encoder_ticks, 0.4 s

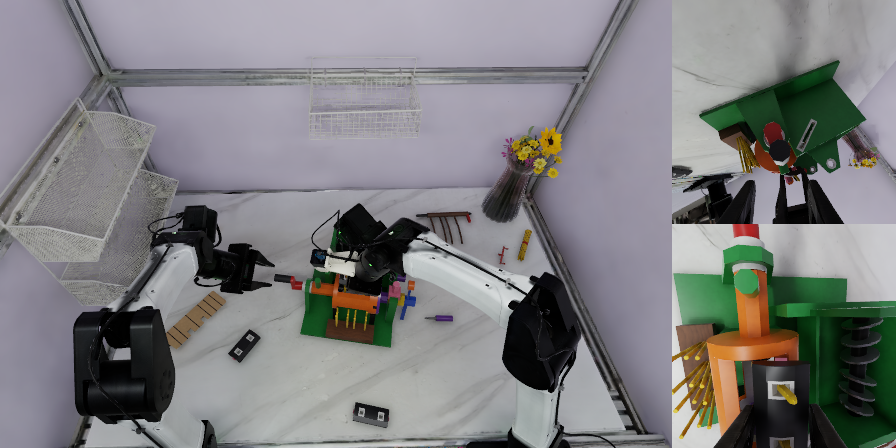R joints 43 110 96 -53 5 -38, 341 -1 141, 32 19 -93, 94 -20 29, 35. L joints 1 94 69 -47 42 -77, 350 199 145, 24 -67 -71, 88 -15 44, 38. Camera -116 60 878, 64 -2 -77, -2 -100 0
2541,3298,3140,1440,2104,1616,35,2065,3120,2835,1513,2521,1175,38

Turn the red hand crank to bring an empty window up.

2527,3324,3198,1350,2019,1609,0,2065,3120,2835,1513,2521,1175,38
